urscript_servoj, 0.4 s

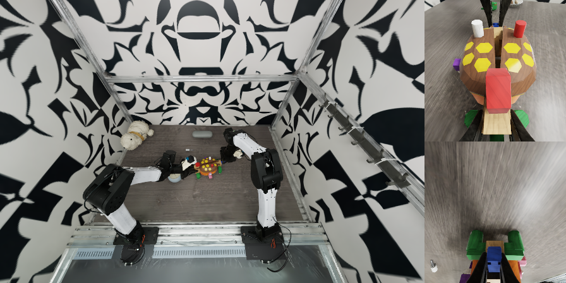R joints 17 121 97 -65 -15 93, 377 -137 64, -6 27 -96, -96 -27 -1, 13. L joints -24 104 45 19 43 31, 329 38 59, 23 -84 -50, -96 -27 0, 26. Camera -54 -57 801, 63 -1 -78, -1 -100 1
servoj([0.3025, 2.1060, 1.6927, -1.1309, -0.2683, 1.6187]) # right
rq_move(218) # right
servoj([-0.4139, 1.8148, 0.7894, 0.3381, 0.7491, 0.5438]) # left
rq_move(183) # left

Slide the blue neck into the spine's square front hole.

servoj([0.3118, 2.1069, 1.6955, -1.1292, -0.2644, 1.6300]) # right
rq_move(255) # right
rq_move(255) # left
